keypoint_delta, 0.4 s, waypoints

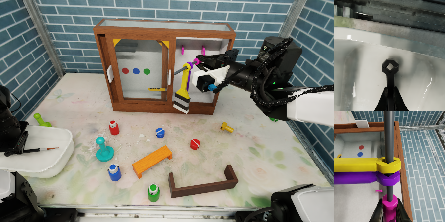R 101 222 455, -77 1 64, 2 -100 3, 18. L -473 492 327, -20 98 2, -16 -6 99, 10. Camera 522, 2 68 74, 100 -3 0

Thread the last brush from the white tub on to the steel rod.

R500500500500487500500514499 L523417500496498501492499521
